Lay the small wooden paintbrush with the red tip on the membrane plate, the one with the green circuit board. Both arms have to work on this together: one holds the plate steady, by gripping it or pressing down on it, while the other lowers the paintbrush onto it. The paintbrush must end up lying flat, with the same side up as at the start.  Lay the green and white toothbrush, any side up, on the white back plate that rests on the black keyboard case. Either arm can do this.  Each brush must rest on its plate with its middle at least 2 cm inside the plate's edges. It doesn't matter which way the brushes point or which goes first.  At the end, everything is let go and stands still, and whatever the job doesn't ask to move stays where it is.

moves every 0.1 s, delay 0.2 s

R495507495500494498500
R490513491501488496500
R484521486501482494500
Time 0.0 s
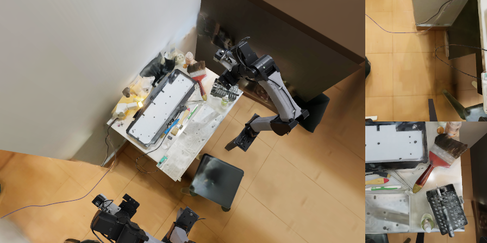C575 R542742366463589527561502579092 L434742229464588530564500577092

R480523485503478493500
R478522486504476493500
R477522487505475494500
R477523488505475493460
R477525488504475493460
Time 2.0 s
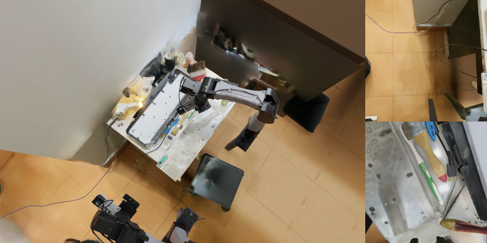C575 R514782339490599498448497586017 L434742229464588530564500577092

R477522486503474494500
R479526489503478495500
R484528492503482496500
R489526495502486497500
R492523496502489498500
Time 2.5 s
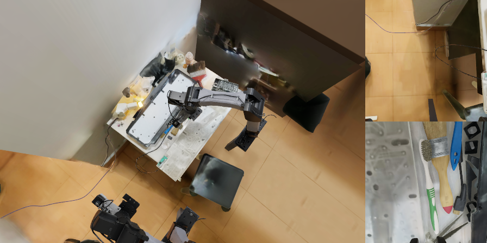C575 R506795333500600498424501565017 L434742229464588530564500577092

R497519496501492497500
R501518496501495497500
R503517497501496497500
R504518497500497497500
R504517497500498497500
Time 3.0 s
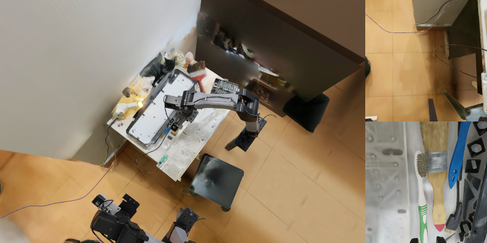C575 R503800333499600499419500559017 L434742229464588530564500577092

R504517497500498497500
R504516497500498496500
R504516497500498496500
R504514497500498496500
R506511497500498496500
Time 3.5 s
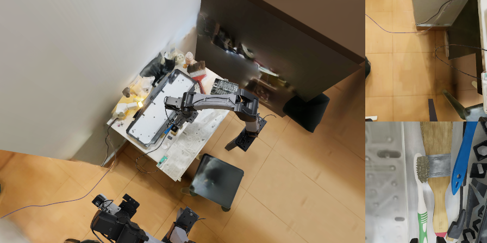C575 R503804333499600500419499558017 L434742229464588530564500577092

R506509497500498497500
R506507497500498496500
R506507497500498496500
R506506497500498496500
R506506497500499496500
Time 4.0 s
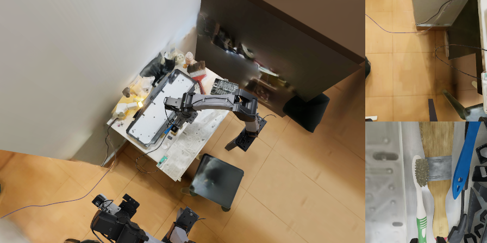C575 R502806333499600500419499558017 L434742229464588530564500577092

R506506497500499496500
R506506497500499496500
R506506497500498496500
R506506497500498496500
R505505497500499497500
R505504498500499497500
R505504498500499497500
R505504498500499497500
R505504498500499497500
R505504497500499497500
R505504498500499497500
R505503498
R505503499
R505502499
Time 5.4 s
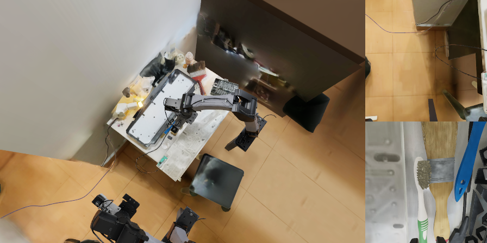C575 R503806333500600500418500558017 L434742229464588530564500577092

R505502499
R505502499
R505502499
R505502499
R505502499
R505502499
R504502499
R503501499
R503501499
R503501499
R503500499
R503500499
R503500499
R502500499
R503500499
R502500499
R502500499
R502506498
R501510497
R500513496
R496509498
R493507499
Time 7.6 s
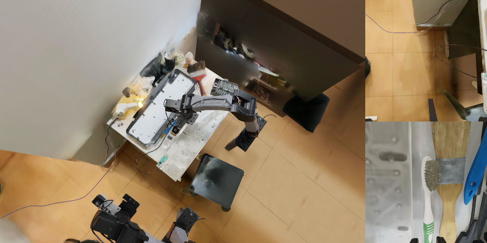C575 R504809332503600499418503557017 L434742229464588530564500577092

R492506499500501503500
R493508499
R493510498
R493509498
R493506499
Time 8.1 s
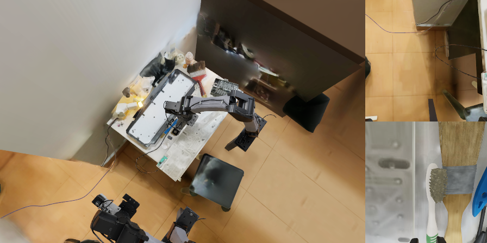C575 R504812331504600499417504556017 L434742229464588530564500577092

R493502500501502503500
R493501501501502503500
R494500501501502502500
R495500501
R495500501
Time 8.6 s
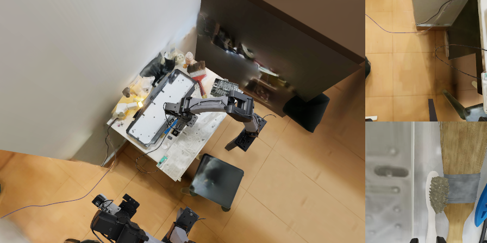C575 R504814330504600499417504556017 L434742229464588530564500577092

R495500500
R495500500
R495500500
R495499501
R495499501
R496499501
R496499501
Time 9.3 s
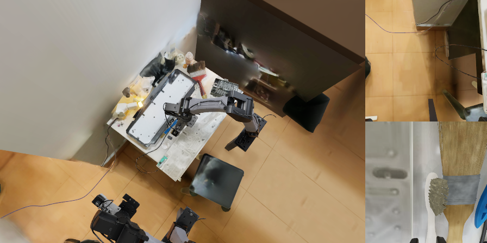C575 R504814330504600500417503556017 L434742229464588530564500577092

R496499501
R496501501
R496502501
R497502501
R498501501
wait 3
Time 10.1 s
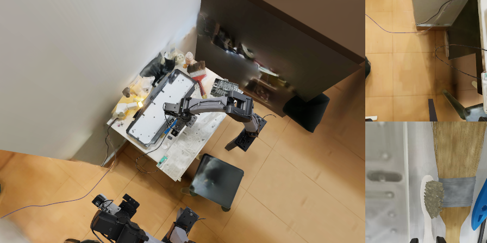C575 R503815330503600500418502557017 L434742229464588530564500577092

R499504500
R500507500
R500509500
R500510500
R499509501
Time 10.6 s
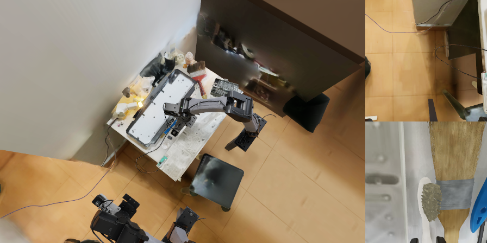C575 R503816330503600500418502557017 L434742229464588530564500577092

R499509501
R499506501
R500504500
hold
hold
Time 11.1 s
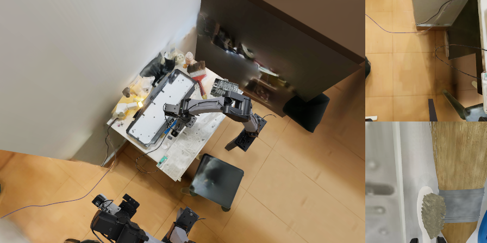C575 R503819330503600500418502557017 L434742229464588530564500577092

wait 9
R501501500499500500483
R502501500499500500483
R503501499499500499492
R503501499499500499492
R503501499499500499492
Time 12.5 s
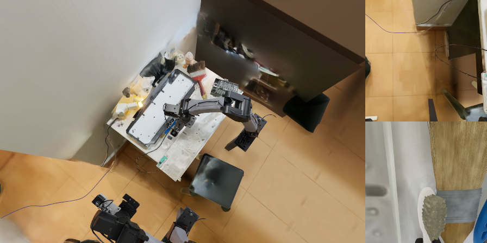C575 R502819331502600501418501557009 L434742229464588530564500577092

R503491500 L508509508499500499500
R503481500 L517519517498500497500
R502477500 L519521518498499497500
R502467500 L519519518498497498500
R500457501 L518517517498494500500
R497449501 L521521520498494500500
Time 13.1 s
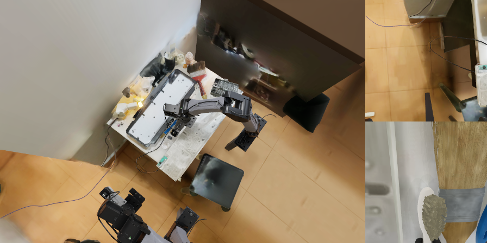C575 R503818331503600501418502557009 L439748235470591529567498574092

R499453501 L514516514499494500500
R499451502 L512516513499493500460
R498451504500500502492 L514517516499493500460
R495447505501500503492 L520523520498494499460
R497454504 L515517515498495500460
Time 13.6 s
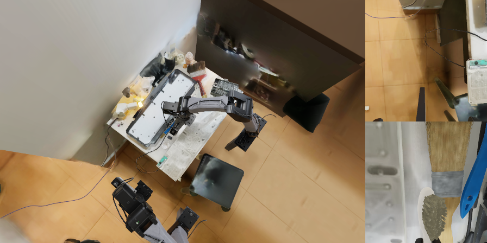C575 R501809331503600501418502557009 L448758243474593525566499575053

R494458507502500504492 L512518515498493500460
R490460512503501505492 L513521517498493500475
R484459516504501506492 L519529522496494498493
R487465515503501505492 L513523516497494498500
R487475518503501504492 L512522517497494499500
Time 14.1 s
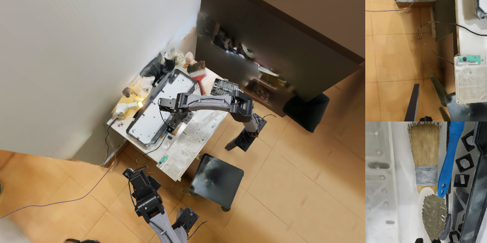C575 R496800332499600502418498557009 L457765250477595522566499575000

R486484520504501503492 L514523518497494499500
R480487523505501504492 L520529522496495498500
R484488520504501503492 L514524516496495499500
R481488521505501505492 L513523516497495499500
R477486523505500506492 L515524518497495499500
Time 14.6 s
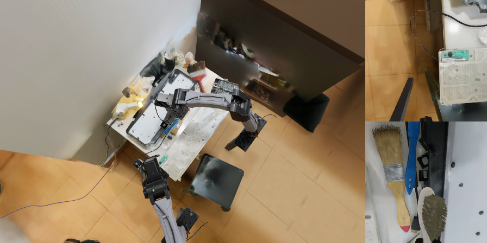C575 R488795338492599507420490559009 L466776260482597517565499576000

R471486525506500508492 L520529521496496498500
R475486522506500507492 L515525515496496499500
R476489522506501508492 L515525515496495499500
R473490523506501509492 L517525517496495498500
R467491527507501510492 L521530520495496497500
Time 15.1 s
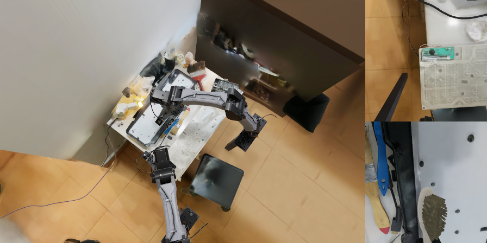C575 R482795342489599510421485559009 L473783267484598514564499577000

R471490525506500509492 L516524516496496498500
R477497521505500508492 L514525515498496498500
R482502517504500507492 L513527515500497498500
R483506516504500507492 L514532514499498498500
R487510514504500505492 L514532509498498497500
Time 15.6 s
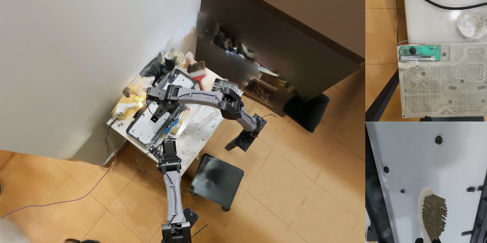C575 R475797347483597515423477559009 L479794274486599510563501578000

R491514513503500504492 L510529504498498498500
R492512512503500503492 L506525500498498498500
R493510512502500503492 L504523498
R493507512502500503492 L504521497
R494506511502500503492 L504519496
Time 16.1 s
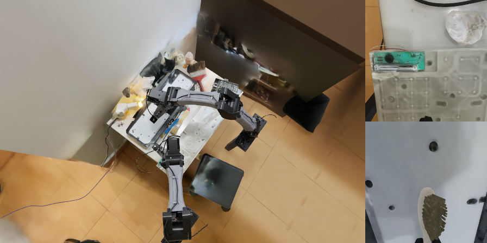C575 R473804348481597516423475559009 L482804277487599510562500578000

R494503511502500503492 L504516495
R494503510502500503492 L504512495497499499500
R494503510502500503492 L504509494497499499500
R495505510502500503492 L504508494497499499500
R495504510502499502492 L504508493497499499500
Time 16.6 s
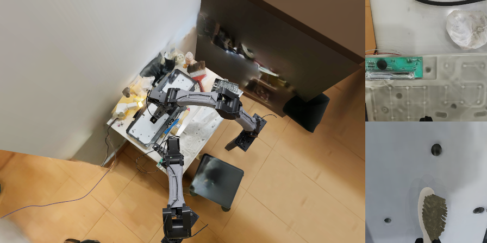C575 R473807348480597516423475559009 L482807278487599510562500579000

R495502510502499502492 L504508492496499499500
R494498510502500502492 L504507492496499499500
R494498510502500502492 L504507492496500499500
R495498510 L504507492496500499500
R495498510 L504507492496500499500
